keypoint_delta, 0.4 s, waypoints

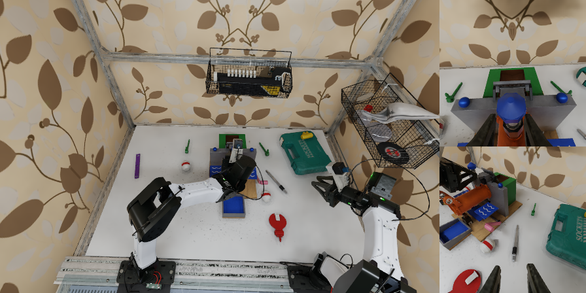R 364 664 389, -57 41 71, 78 0 62, 30. L 67 687 533, 0 28 96, 100 6 -2, 33. Camera 879, 1 77 64, 100 -1 0

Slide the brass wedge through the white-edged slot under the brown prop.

R499500500504500503497500498 L501490496506486504492490502
